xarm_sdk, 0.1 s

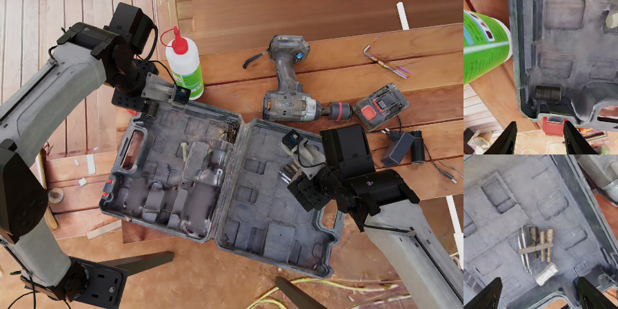R 321 -136 90, 24 20 -95, 80 -59 8, 79. L 420 254 90, 13 -1 -99, -99 3 -13, 49. Camera 157 -1 769, 25 5 -97, 22 -98 0
right.set_servo_cartesian([321.2, -135.6, 89.5, 175.3, -17.8, 54.9])
right.set_gripper_position(713)
left.set_servo_cartesian([419.6, 254.3, 90.1, -172.5, -0.6, -91.7])
left.set_gripper_position(445)

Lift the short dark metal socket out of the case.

right.set_servo_cartesian([323.9, -133.3, 60.2, 177.5, -14.6, 53.5])
right.set_gripper_position(716)
left.set_servo_cartesian([415.7, 252.4, 61.7, -175.5, 3.5, -92.3])
left.set_gripper_position(441)
